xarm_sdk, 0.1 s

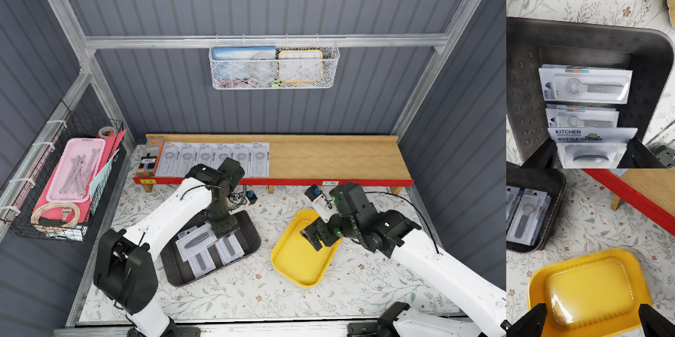R 255 -121 193, 47 39 -79, 63 -77 0, 87. L 277 144 151, 6 0 -100, -87 -48 -5, 68. Camera -107 54 902, 62 -1 -78, -2 -100 -1
right.set_servo_cartesian([255.1, -120.9, 193.5, -179.7, -37.4, 39.0])
right.set_gripper_position(794)
left.set_servo_cartesian([277.0, 144.1, 151.5, -177.2, -1.8, -61.2])
left.set_gripper_position(618)

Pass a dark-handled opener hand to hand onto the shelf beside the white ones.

right.set_servo_cartesian([255.0, -121.0, 193.3, -179.7, -37.5, 39.0])
right.set_gripper_position(796)
left.set_servo_cartesian([290.9, 134.4, 158.7, -179.3, -4.7, -45.9])
left.set_gripper_position(498)
